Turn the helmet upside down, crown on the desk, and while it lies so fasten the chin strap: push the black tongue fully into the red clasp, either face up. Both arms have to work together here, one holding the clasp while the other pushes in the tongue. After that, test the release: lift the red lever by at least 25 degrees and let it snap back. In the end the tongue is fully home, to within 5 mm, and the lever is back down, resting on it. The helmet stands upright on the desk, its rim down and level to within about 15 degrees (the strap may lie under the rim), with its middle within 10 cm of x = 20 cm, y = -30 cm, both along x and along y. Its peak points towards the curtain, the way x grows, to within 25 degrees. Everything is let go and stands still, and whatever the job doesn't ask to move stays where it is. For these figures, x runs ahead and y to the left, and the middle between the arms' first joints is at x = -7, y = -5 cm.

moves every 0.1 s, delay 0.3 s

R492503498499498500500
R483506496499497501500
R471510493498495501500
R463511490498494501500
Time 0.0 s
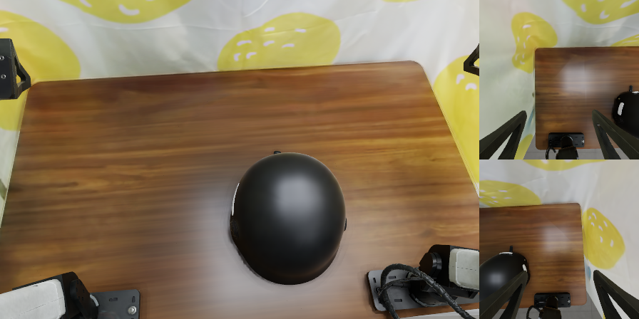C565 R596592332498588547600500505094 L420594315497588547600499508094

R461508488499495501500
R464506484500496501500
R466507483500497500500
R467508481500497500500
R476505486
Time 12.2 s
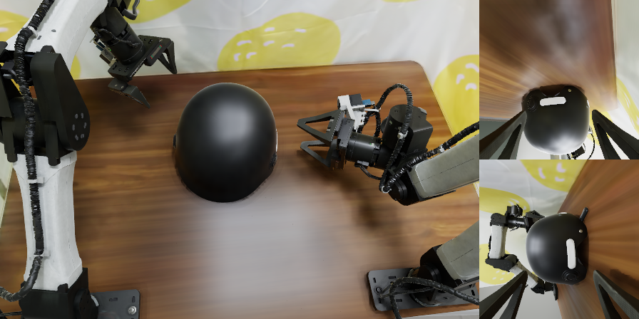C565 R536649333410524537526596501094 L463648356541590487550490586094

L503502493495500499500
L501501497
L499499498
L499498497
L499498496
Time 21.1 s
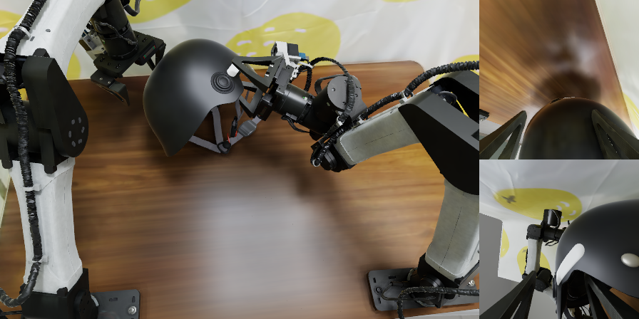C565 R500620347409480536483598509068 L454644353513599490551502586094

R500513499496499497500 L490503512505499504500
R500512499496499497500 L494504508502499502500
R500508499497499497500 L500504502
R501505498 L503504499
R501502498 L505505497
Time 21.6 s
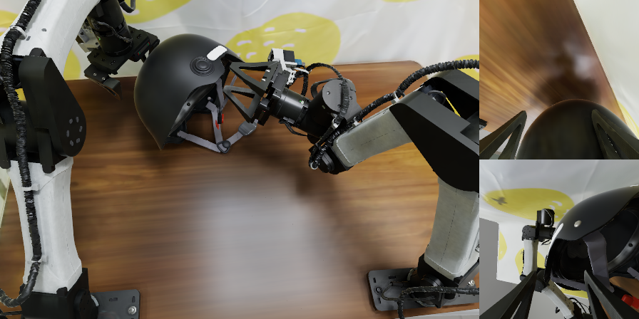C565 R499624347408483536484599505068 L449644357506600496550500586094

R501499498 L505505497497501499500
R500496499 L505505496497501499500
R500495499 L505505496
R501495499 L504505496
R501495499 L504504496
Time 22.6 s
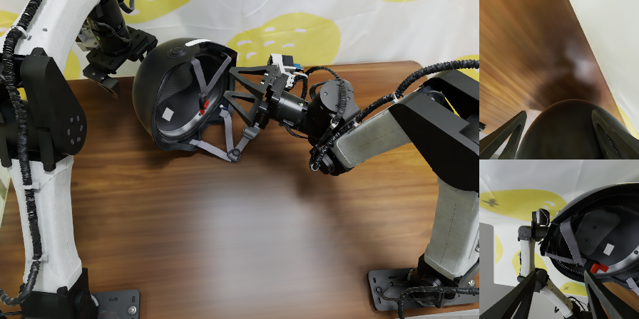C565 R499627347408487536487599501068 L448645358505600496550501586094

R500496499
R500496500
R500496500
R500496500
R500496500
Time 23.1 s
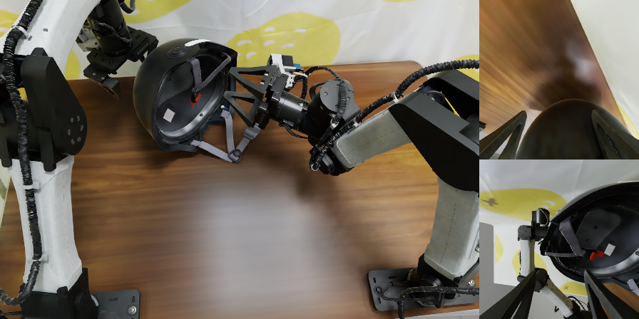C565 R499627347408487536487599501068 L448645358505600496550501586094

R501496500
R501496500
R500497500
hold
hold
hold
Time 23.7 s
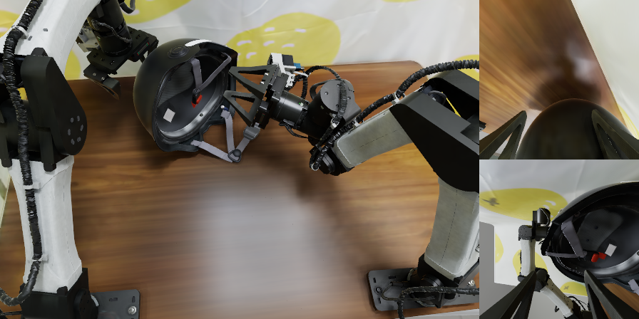C565 R499626346408487536486599502068 L448645358505600496550501586094

R500498503496502498500
R500496505491503496500
R499493510481505492500
R499494515472507488500
R497498521464509485495
R495503524460511483495
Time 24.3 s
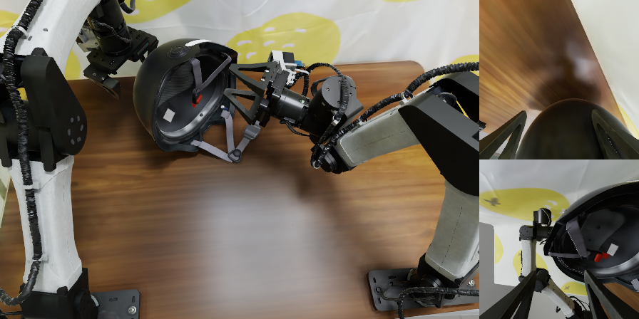C565 R499623346407489536488599500068 L448645358505600496550501586094

R495512525457512481500
R496521523454512480500
R497526517458510481500
R500526511463509483500
R502530504473507487500
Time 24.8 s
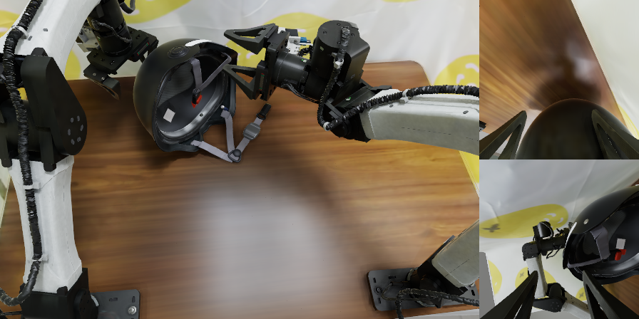C565 R498612353410512543499596471064 L448645358505600496550501586094

R503532502480506490500
R503532501485505492500
R501525503489505495500
R499519505492504497500
R498516505493504497500
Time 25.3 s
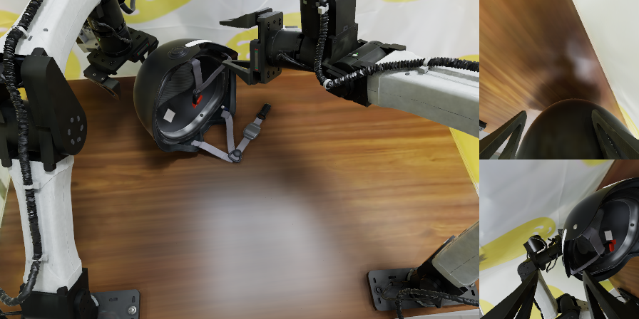C565 R497613356416535541508583446064 L448645357505600495550502586094

R497514505495503498500
R497511503496502498500
R498506502
hold
R499497501
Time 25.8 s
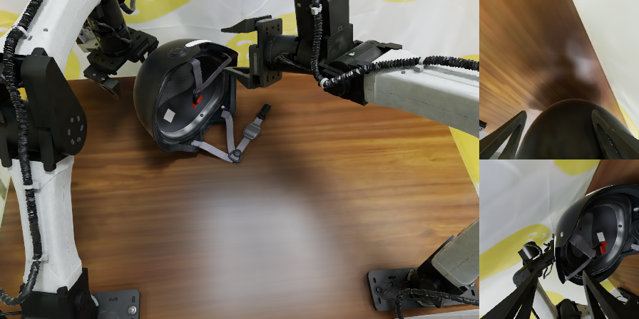C565 R498618356418541541509579439064 L448645357505600495550502586094

hold
hold
hold
R494500501504500499500
R488501501506500497500
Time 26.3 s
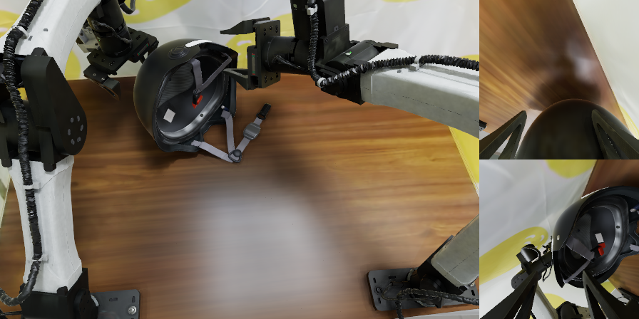C565 R498619356419542541509578438064 L448645357505600495551502586094

R478502504510500496494
R472502507513500495494
R473504513512500496495
R478503516510501498500
R487500515508501499500
R490498514507501500500
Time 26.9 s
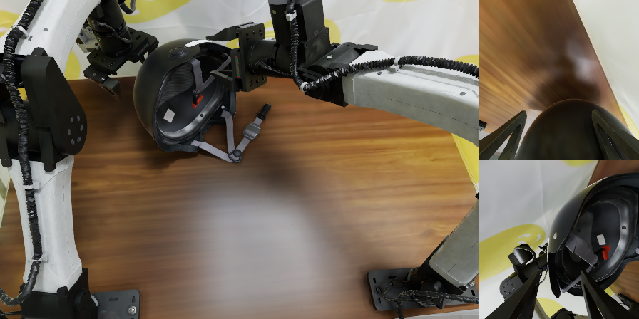C565 R490621356421544542513580441058 L448645357505600495551502586094

R490497511506500501500
R489498510506500501500
R489500508505499500500
R491501507504499500500
R492502507504499500500
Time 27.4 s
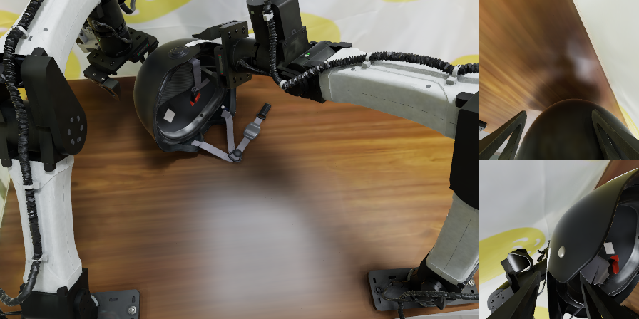C565 R485623360422543545514582444057 L448645357505600495551502586094

R493504506504499499500
R492506506503499499500
R493507504503499499500
R495509501
R496509499
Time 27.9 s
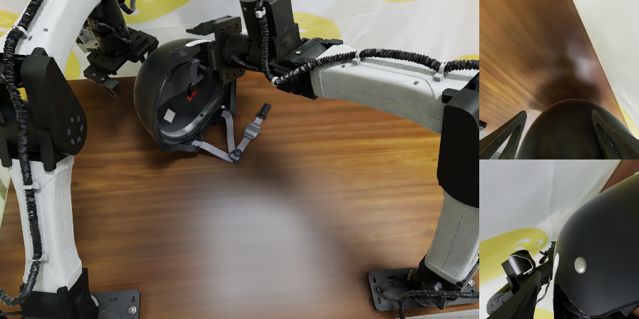C565 R482622363422542546512583446056 L448645357505600495551502586094

R496509499
R496510499
R496510499
R497510499
R498510498
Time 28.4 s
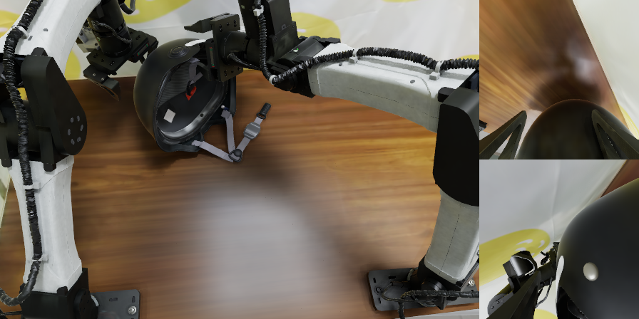C565 R481622364422541547512584447056 L448645357505600495550502586094

R499510497499499497500 L502499500
R500511497498499497500 L503499500
R500511497498499497500 L503499500
R500511497497499498500 L503499500
R500511497497499498500 L503499500
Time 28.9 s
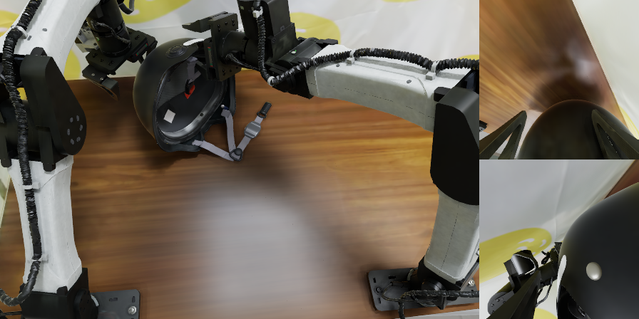C565 R480621364421539548512586450056 L448645357504600495550502586094

R500511497497499498500 L502499500
R500511497497499498500 L502499500
R500510497497499498500 L502499500
R500510497497500498460 L502500500
R500510497497500498460 L502500500
R502505498498500499463
R503500499499500499474
R503500499499500499474
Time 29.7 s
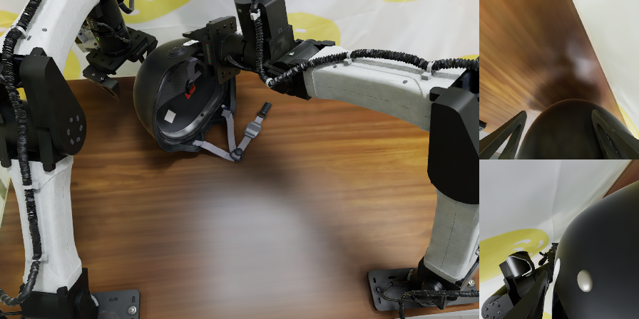C565 R480624364421540547513585449032 L448645357505600495550501587094

R503500499499500499474
R503500499
R503500499
R503500499
R504500499
R504500499
R503500499
R503500499
R503500499
R503500499
R503500499
R503500499
R503500499
R503500499
R503500500
R503499500
R503499500
R503499500
R502499500
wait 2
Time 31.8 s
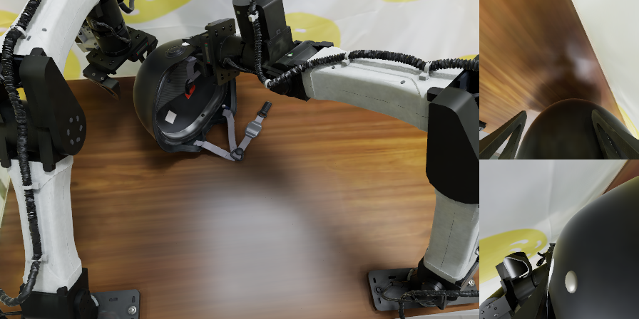C565 R479624364421541546514585448027 L448645357505600496550501586094

L498501500
L498501500
L498501500
L498501500
L498501500
R501490499500500499490 L496498502500499500493
R502482497500499498490 L494496503500499500493
R504467495498498493490 L491491503501499498480
R506453492497497489490 L487486506502499496483
R506451488497493483490 L487484503502498491476
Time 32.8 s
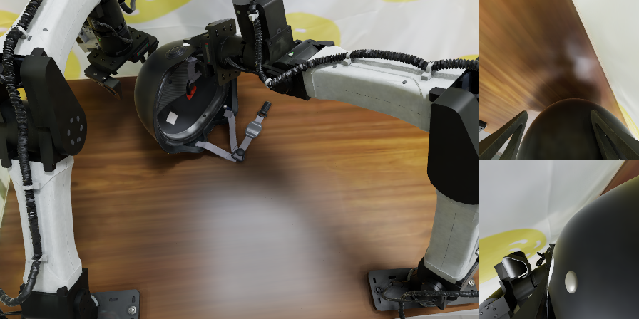C565 R480624363422543546515584448027 L449645357506600495551501586089

R504450487499490481490 L488482499502497486485
R496457484506483482490 L488483494501495483491
R491475479509477481490 L490478492502494482500
R490494471512471479490 L495475492503494483500
R490501468514468480490 L499474494504494484500
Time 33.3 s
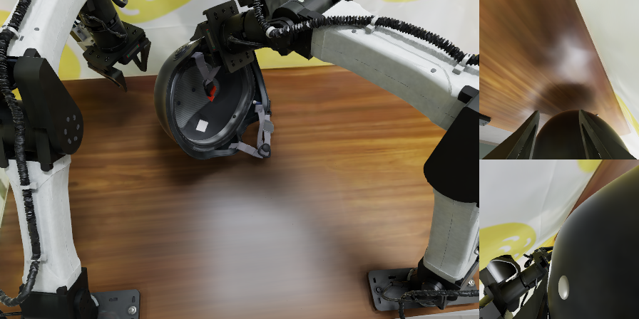C565 R485616359434567534540570441026 L450641356516599494552497585057

R492497467518466484490 L501478494503495485500
R493488469522464489490 L501482495502495486500
R494481472526463494490 L501484496501494487500
R495476473529463498490 L501485496501494488500
R500470470531462500490 L502485495500494488500
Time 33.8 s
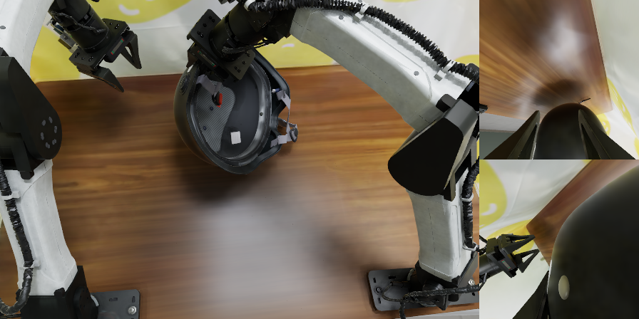C565 R484618345449585515578553467026 L451634351535593495547487588055

R500458472534462505490 L502485495500494489500
R500450475536461509490 L503485496500494489500
R501450478537461511490 L504486495499494489500
R503456481537462511490 L506487495498493489500
R504463482536462510490 L507487494497493489500
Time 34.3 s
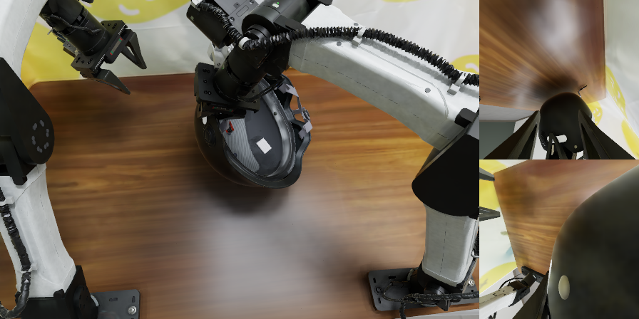C565 R489625327460592504591539516026 L455631348548587494542483589055

R507467484536462510490 L509487494497493489500
R508468486537462511490 L511487495496493489500
R510469489537462512490 L512488495496494489500
R510468491538462513490 L513488495495494489500
R510469494538461513490 L517489493494495489500
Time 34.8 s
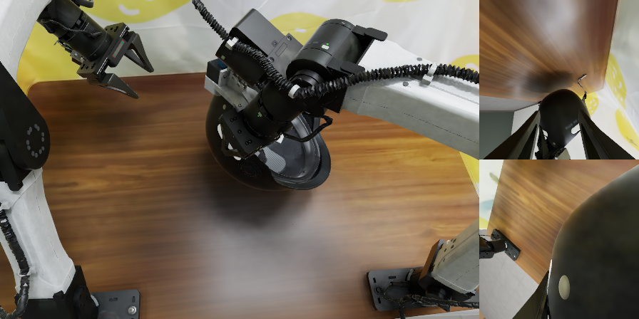C565 R499624310461592503570528566026 L460629344558581491538482591055

R511470496538461513490 L519488492494495489500
R512472500538461513490 L521488491494495489500
R513473502538461513490 L520488492494496489500
R514474506538461513490 L520488494494496489500
R514475509537461513490 L521489495494496489500
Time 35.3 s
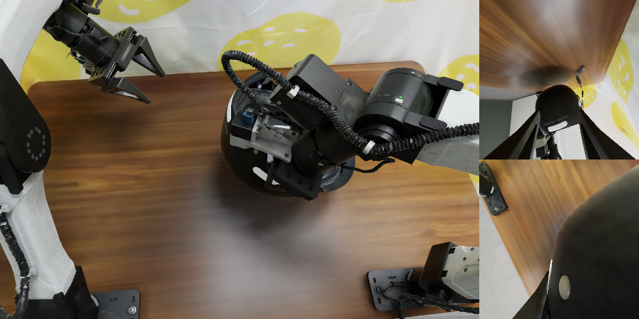C565 R515626296461592504529508595026 L466628341567573487535484592055

R516476514537461512490 L521490494492496489500
R518477514536460511490 L522490494492497489500
R519477514535459510490 L522489495493497489500
R518477513534458509490 L522491494492497489500
R515477514533457509490 L521492494491497489500
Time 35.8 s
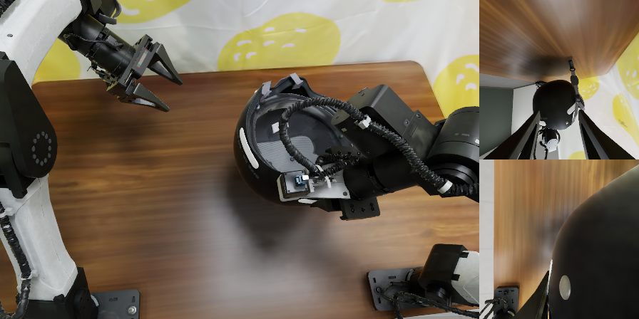C565 R532628289458590509482482597026 L475627336575563480535488593055

R513478514532457508490 L520492496492497489500
R505478513528463509490 L515493499494496491500
R497478512525468511490 L511494501494495493500
R487477511519477512490 L505495504496495495500
R481476512516484514490 L502494508499495496500
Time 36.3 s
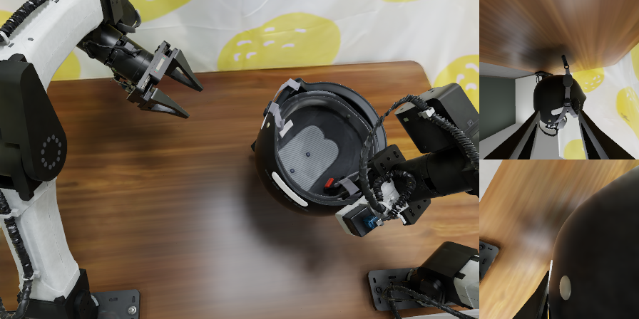C565 R549630289458590512443464573026 L485625331581553474536492593055

R478476513513490515490 L500495509500495497500
R477475514512494515490 L499496509500495498500
R477475515511496515490 L499496508500496498500
R477475515510497515490 L499495508501496498500
R478476515510498515490 L498495507501497498500
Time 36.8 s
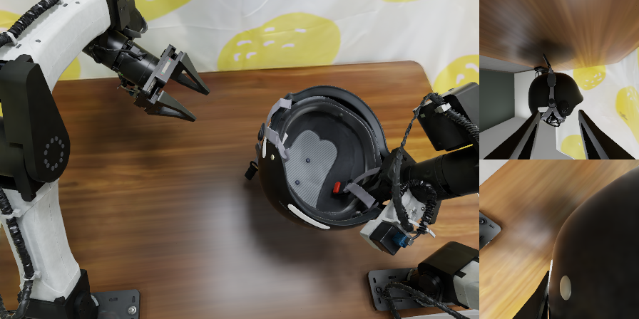C565 R554630288457590510428459556026 L487625330583549472535495594055

R480478516510498513490 L498496506501497499500
R482480517510499511490 L498497504
R486484516508500508490 L499497503
R490487515507500506490 L499498501
R492489512506500505490 L498499501
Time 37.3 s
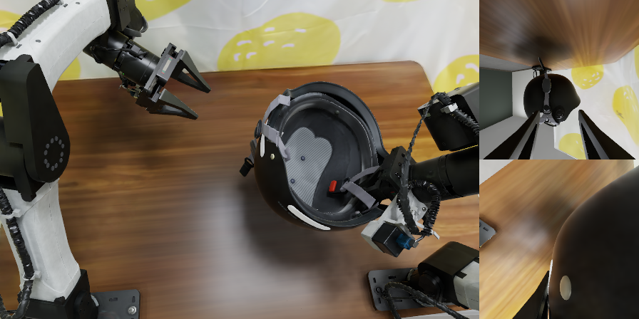C565 R551628288451586510429453553026 L488625331584548474533495594055

R495493509504501503490
R498497505
R500500502
hold
hold
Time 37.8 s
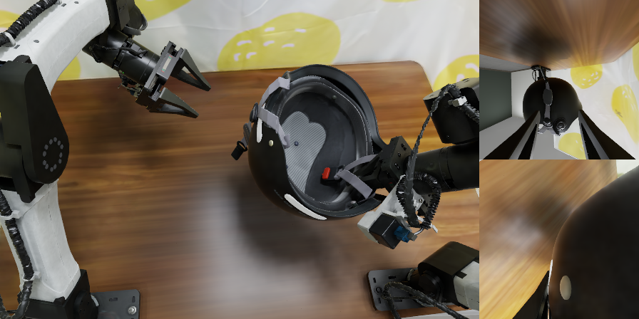C565 R548625291445582516433445549026 L488624332584548474532494595055

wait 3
L503501497499502503500
L507502495498504506500
L514504490496506510494
L518508484494507515494
L523514478491508515494
L520517478490508513500
L515516483491506511500
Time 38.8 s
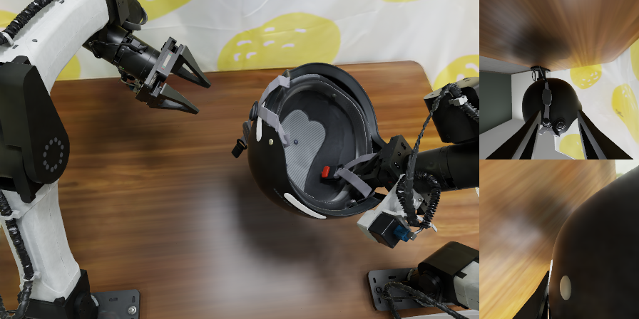C565 R548625292445582516433445549026 L489623332583550474533493594051

L510516487492505509500
L508517489492504509500
L508518490492504508500
L508518491492504508500
L508519491492504507500
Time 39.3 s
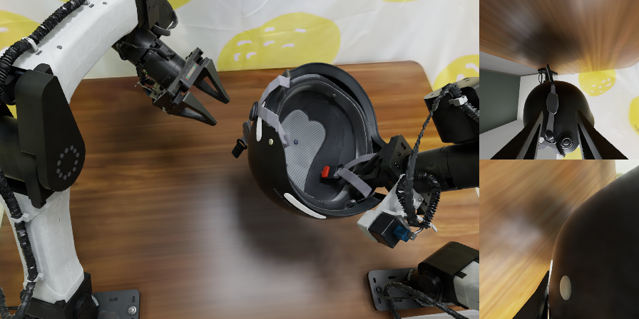C565 R548625292445582516433445549026 L496624326576556466541500591047

L508520491492504507500
L508521491492503508500
L506521492492503507500
L504520494493502507500
L502519496493502506500
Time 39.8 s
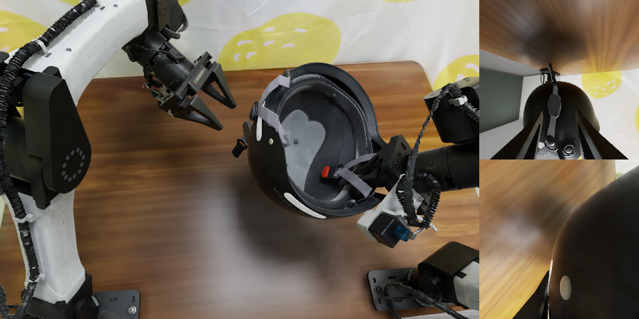C565 R548625292445582516433445549026 L499624324573557463544503590047

L501519496494502506500
L501519496494502506500
L501519496494502506500
L501517496494502505500
L500510496496501504500
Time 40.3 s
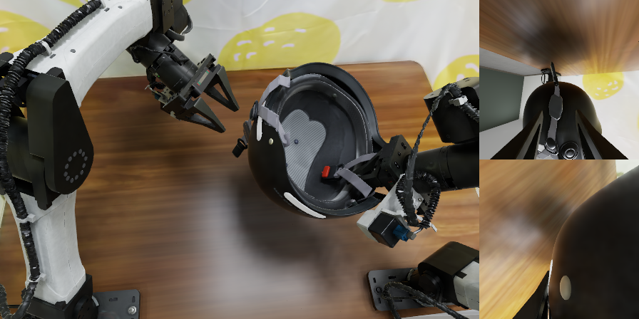C565 R548625292445582516433445549026 L500625323573557461544505590047

L499503497498501502500
L499498498
L499498498
L500497498
L500498497
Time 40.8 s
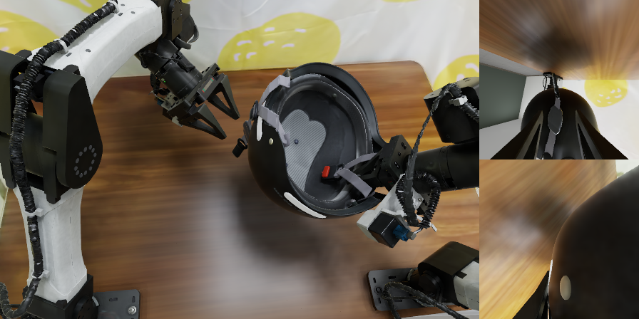C565 R548625292445582516433445549026 L500630322569559458545510589047

L499498497
L499498497
L499498497
L499498497
L499498497
L499498497
L499498497
L499498497
L499499497
L499499497
L499499497
L499499496
L499499496
L504503493497502501500
L508507489496504501500
L508507490496503501500
L508510490495504501489
L507510491495503501489
L507511491495503501494
L507509490495503501500
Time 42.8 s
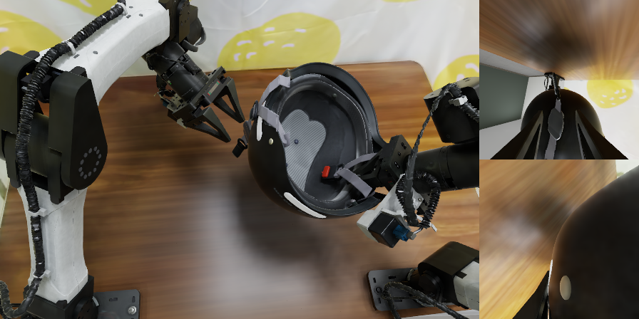C565 R548625292445582516433445549026 L503631321568559455548510587045

L506507491495503501500
L504506493496502501500
L503506494496501501493
L504504493496501501493
L504505493496501501500
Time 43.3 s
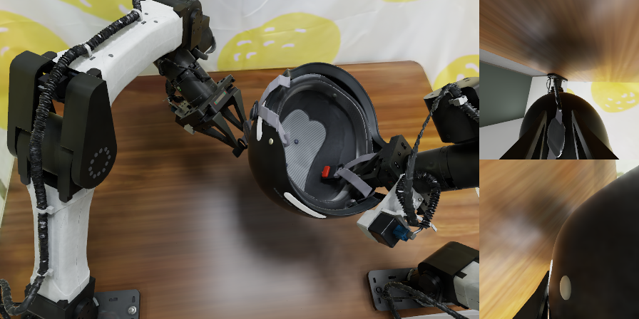C565 R548625292445582516433445549026 L505634319565558451552513585036

L504505493496501500500
L502505495496500501500
L501504496496500500500
L500504497496500500500
L500503497496500500500
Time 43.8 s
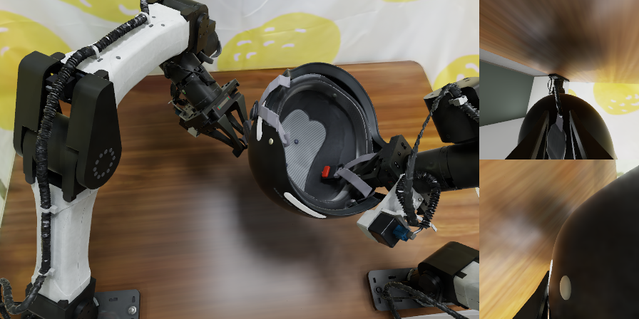C565 R548625292445582516433445549026 L507635317564558449553514583030

L500503497496500500500
L500500496497499500500
L500499497
L500498496
L500499497
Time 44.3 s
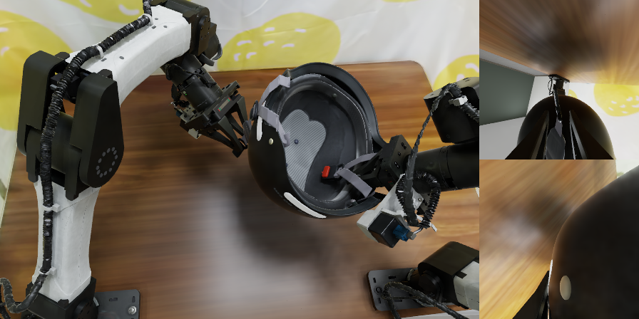C565 R548625292445582516433445549026 L507636317564558448554515583030

L499499497
L499499497
L499499497
L499498498
L499498499
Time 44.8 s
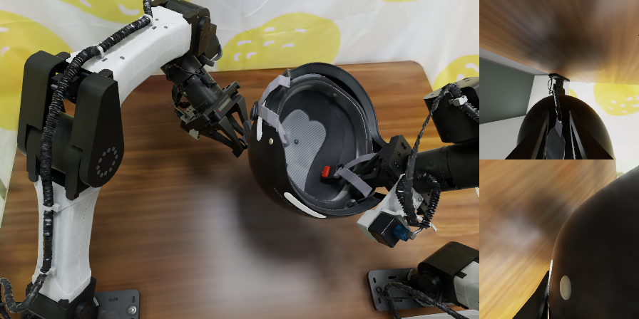C565 R548625292445582516433445549026 L507636317564556448553516583030

L500497499
L500497499
L500497499
L500497499
L500497499
L500497499
L500497500
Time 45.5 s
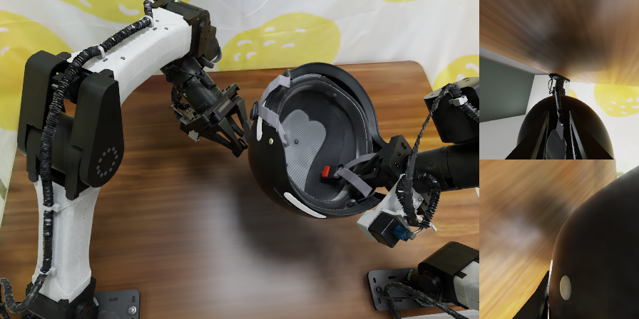C565 R548625292445582516433445549026 L507637316564556448553517583030

L500497500
L499497500
L500497500
L500498500
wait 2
L500500500500500500470
L500500500500500500470
